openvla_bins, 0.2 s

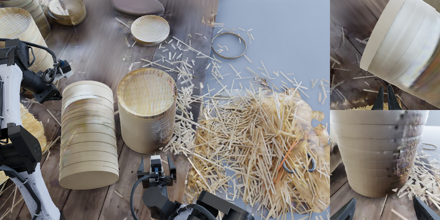R -33 172 935, -10 -77 63, 100 -9 4, 83. L -369 -47 925, 31 32 90, 63 64 -45, 5. Camera 954, 0 -51 -86

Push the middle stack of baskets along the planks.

124 123 131 128 128 128 229 128 128 128 127 128 128 11
